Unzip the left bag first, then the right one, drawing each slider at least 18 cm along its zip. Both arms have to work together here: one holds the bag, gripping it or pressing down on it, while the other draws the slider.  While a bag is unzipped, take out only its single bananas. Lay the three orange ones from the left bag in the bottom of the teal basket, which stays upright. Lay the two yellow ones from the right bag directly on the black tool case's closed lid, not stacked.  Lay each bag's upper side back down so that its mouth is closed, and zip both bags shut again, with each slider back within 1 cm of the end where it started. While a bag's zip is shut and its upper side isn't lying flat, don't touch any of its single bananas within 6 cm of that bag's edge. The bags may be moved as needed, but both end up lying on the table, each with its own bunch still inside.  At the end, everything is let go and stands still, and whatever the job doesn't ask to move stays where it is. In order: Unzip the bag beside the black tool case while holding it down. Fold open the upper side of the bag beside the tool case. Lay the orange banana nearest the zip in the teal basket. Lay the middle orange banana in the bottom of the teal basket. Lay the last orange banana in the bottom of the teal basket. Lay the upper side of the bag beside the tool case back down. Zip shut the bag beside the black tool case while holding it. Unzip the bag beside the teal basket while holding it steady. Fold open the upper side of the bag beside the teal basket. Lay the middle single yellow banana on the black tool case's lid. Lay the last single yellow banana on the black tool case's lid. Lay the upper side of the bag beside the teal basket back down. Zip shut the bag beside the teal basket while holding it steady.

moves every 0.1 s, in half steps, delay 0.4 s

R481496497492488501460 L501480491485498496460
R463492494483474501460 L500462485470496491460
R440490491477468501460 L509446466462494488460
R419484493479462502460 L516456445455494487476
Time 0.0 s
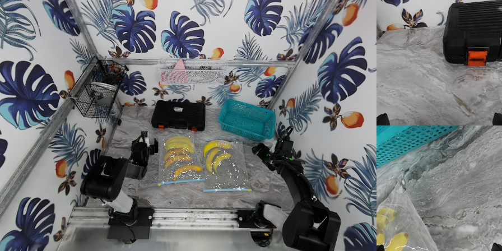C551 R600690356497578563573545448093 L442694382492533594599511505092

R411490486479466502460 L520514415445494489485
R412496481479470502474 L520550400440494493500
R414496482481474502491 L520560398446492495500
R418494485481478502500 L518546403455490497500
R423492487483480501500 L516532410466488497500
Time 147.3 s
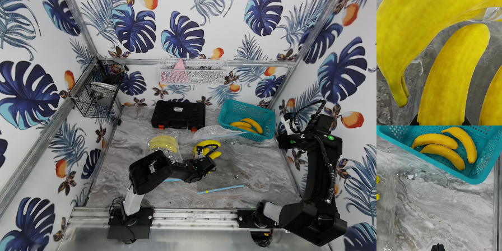C551 R606650355491578562599501512000 L521716357518570569598488487032

L499476498
L498468481
L499462461502500495490
L492460447504496494490
L490462437506490493504
L486460443507484491500
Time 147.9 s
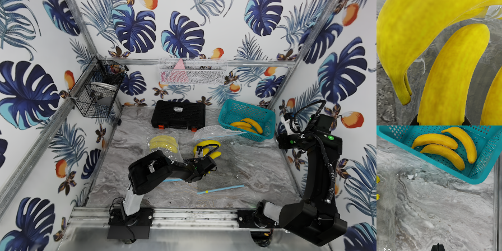C551 R606650355491578562599501512000 L521716356516572568599491487032

L482458447509480490500
L485438454511480489500
L490422456511484489500
L488408457514488487500
L486400458519492483500
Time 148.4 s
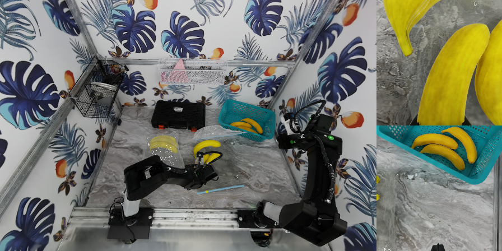C551 R606650355491578562599501512000 L519714344514574566599493487031

L476398458523494482500
L462404462521496482500
L441416469519496488500
L434420474517496488500
L428422483518496490500
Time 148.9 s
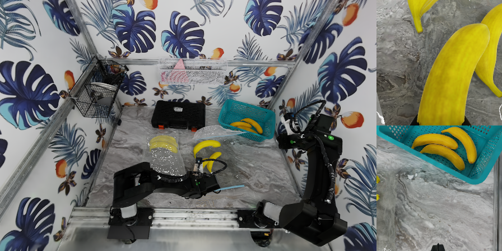C551 R606650355491578562599501512000 L518704332514571568599491489031

L426424490516496491500
L421430503514496492500
L418434511513498495500
L417442525513500495500
L417448535512500497500
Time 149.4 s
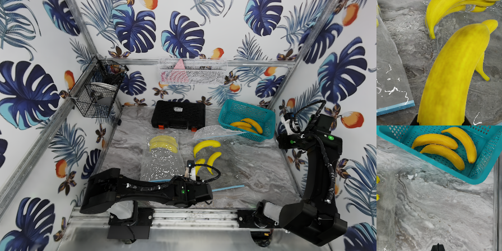C551 R606650355491578562599501512000 L508689324520566573598486486031

L421456549511500500500
L431464553509504501500
L444472557504510500500
L454476561504512498500
L470476567505516496500
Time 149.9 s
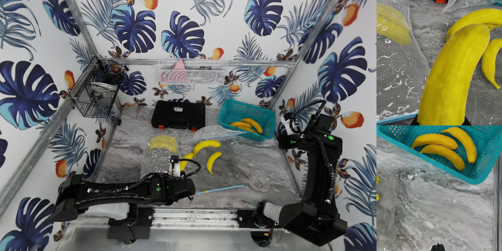C551 R606650355491578562599501512000 L492678327521561576598483486031

L480476571506518493490
L491478576508520492490
L499474579511522489504
L506474585511522489500
L508474590512522488500
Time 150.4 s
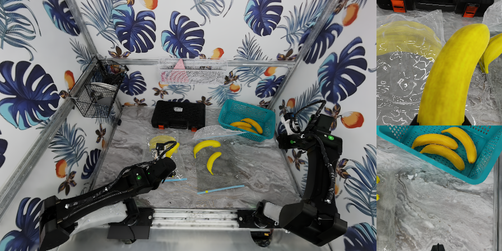C551 R606650355491578562599501512000 L475676340515563576599487490032

L510468596516522487490
L515454602520520485490
L518442608524518485504
L517440612526518485500
L514446614527516486500
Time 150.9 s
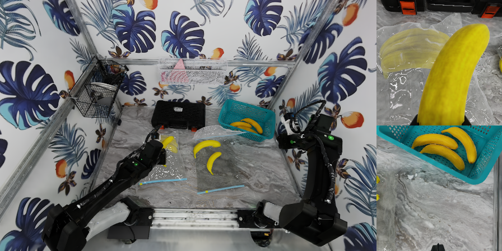C551 R606650355491578562599501512000 L467681354516569571599489489032

L512450615526514489500
L514452614526512489500
L513450616527512491500
L511452617527510491490
L509454618525510492490
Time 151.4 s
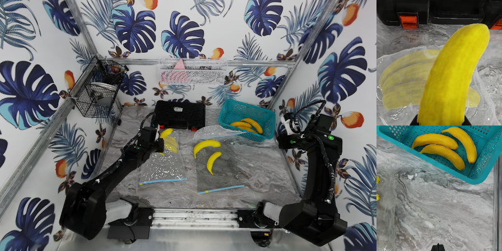C551 R606650355491578562599501512000 L464683371520571568598487486032

L511458617523510492504
L510460615523508492500
L510464615524508494500
L509468613522508495500
L509470613522508495500
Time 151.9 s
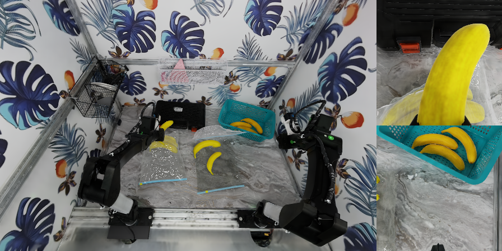C551 R606650355491578562599501512000 L463686389522571567597486483031

L509470613520508496500
L510474611518506497500
L510478609516506497500
L509486603514506496500
L507494599510506498500
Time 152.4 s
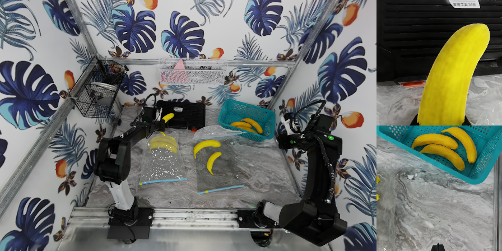C551 R606650355491578562599501512000 L463689408524571567597486481031

L508500596508506499500
L510502596508508499500
L512512589504508500500
L511522582501508502500
L508518553502506499500
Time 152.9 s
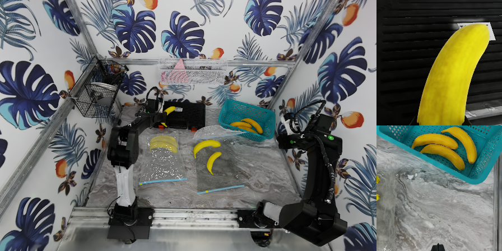C551 R606650355491578562599501512000 L464692427524570567597486479032

L504510529504506498500
L501506508
L501506506
L501508506
L501508508504502498490
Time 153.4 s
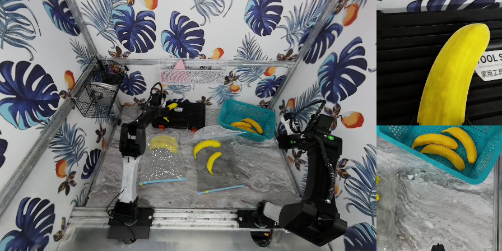C551 R606650355491578562599501512000 L466698441525572565597488477032

L501508506504502498504
L501508506
L501508508504502498523
L501508506504502498523
L501506506503502497515
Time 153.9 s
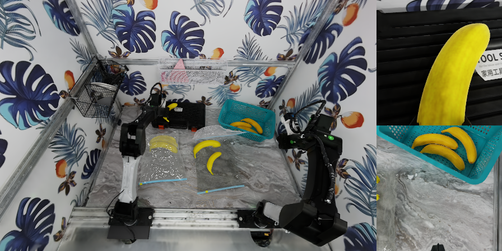C551 R606650355491578562599501512000 L466699441525572565596488476031

L501502506
L500502504
L500502504
L496484495502500499508
L492466486500500500508
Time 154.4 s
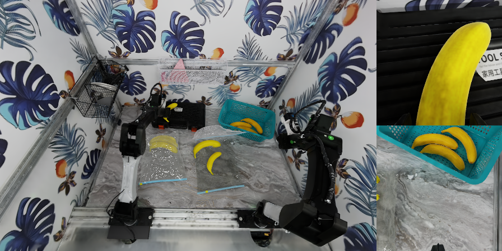C551 R606650355491578562599501512000 L466699442526571565596488475053

L487436479500500500511
L482406473498498501507
L481370471
L486336478
L496340491511500500500
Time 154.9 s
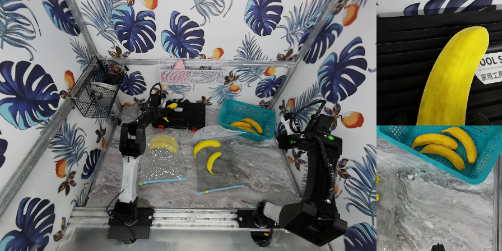C551 R606650355491578562599501512000 L466699442527570566596487474062

L499366494513500499500
L500406489511500500500
L499432487506500499500
L501434491509500501500
L499430494511500500500
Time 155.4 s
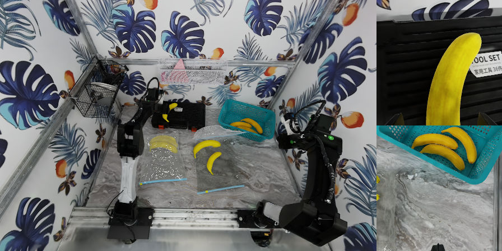C551 R606650355491578562599501512000 L463688440526573563596486476067

L501430497513500499500
L501440502511500500500
L502464504508500499500
L502492504
L500512500
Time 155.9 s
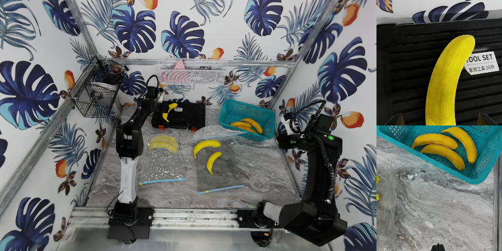C551 R606650355491578562599501512000 L463684438526573563596486476067

L500514500
L500514500
L500514500
L501512502
L501508502
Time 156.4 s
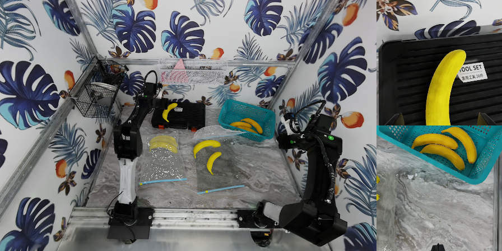C551 R606650355491578562599501512000 L463676438527570566596487475067

L502506504
L501506502
L501506502
L501506502
hold
hold
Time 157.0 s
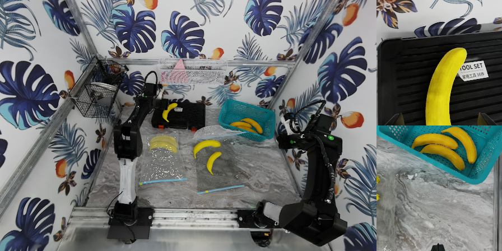C551 R606650355491578562599501512000 L463677438527570566596487475067

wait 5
L503502472497504503500
L504502444496508506500
L505500415496510506500
L510472407504510505500
L513446414512510503500
L518442420516510502500
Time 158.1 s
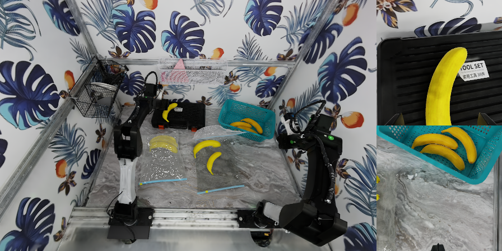C551 R606650355491578562599501512000 L463680437526572565596487475067

L520454420513510501484
L517472417510508502484
L518478414508508503490
L519478416508506503500
L519476416508506503500
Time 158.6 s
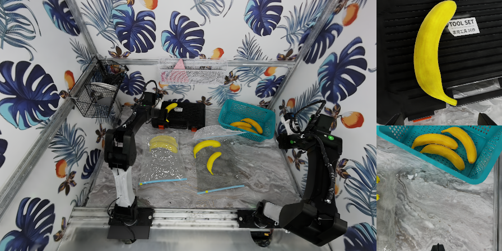C551 R606650355491578562599501512000 L463682418527575560595488472064

L517476417508504503500
L514480416508504503500
L514484416508502503500
L516488415506502504500
L517490417505500502500
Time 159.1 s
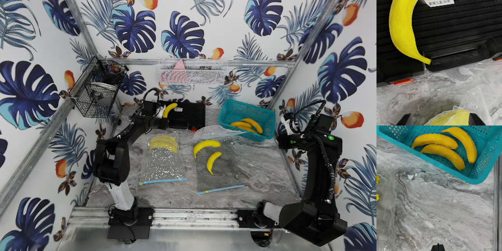C551 R606650355491578562599501512000 L467681401530575559594489467051

L519490416
L517492417503498503500
L519494416
L519496416503498503500
L518504414
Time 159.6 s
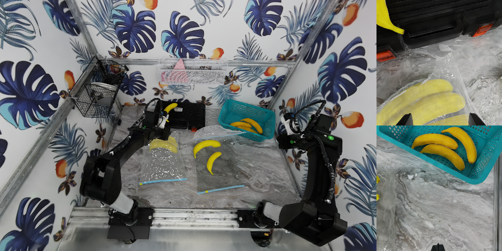C551 R606650355491578562599501512000 L472681383532575558592490462051

L516506415500498504500
L519508416500496504500
L519510418498496505500
L521514417498494505500
L519516422499494507500
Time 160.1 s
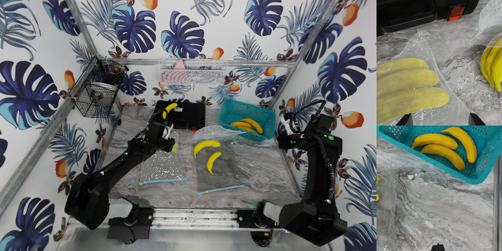C551 R606650355491578562599501512000 L480679367535573559590491458051

L522518425499492507500
L522518430499492507500
L527520436501492506500
L530522442501492506500
L536524452502492506500
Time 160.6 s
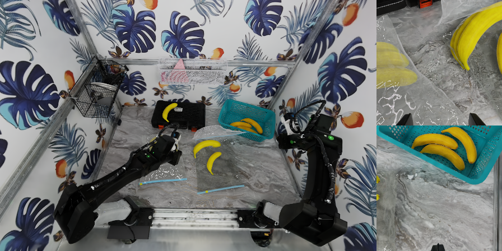C551 R606650355491578562599501512000 L489680350538573557588492452051

L543528462503492507500
L550530479503492507500
L560522492508492503500
L569512510510494498500
L576510520513496495500
